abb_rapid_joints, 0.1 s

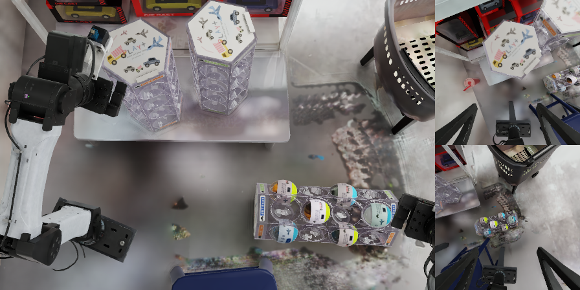R joints -7 78 96 -82 -5 -11, 285 -332 601, 45 3 -89, 8 -100 1, 95. L joints 9 76 93 -82 3 8, 276 346 594, 43 2 -90, 1 -100 -2, 95. Camera 49 -3 1544, 21 9 -97, 38 -92 0
T_ROB_R: MoveAbsJ [-7.0,77.5,95.6,-81.8,-4.8,-11.2], vmax, fine, tool0;
T_ROB_R: g_MoveTo 94.6;
T_ROB_L: MoveAbsJ [9.3,75.9,93.2,-81.7,3.0,7.8], vmax, fine, tool0;
T_ROB_L: g_MoveTo 94.6;

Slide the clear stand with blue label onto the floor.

T_ROB_R: MoveAbsJ [4.1,80.1,92.1,-71.3,-7.4,-7.9], vmax, fine, tool0;
T_ROB_L: MoveAbsJ [-2.5,69.7,82.6,-71.4,-9.5,-9.6], vmax, fine, tool0;
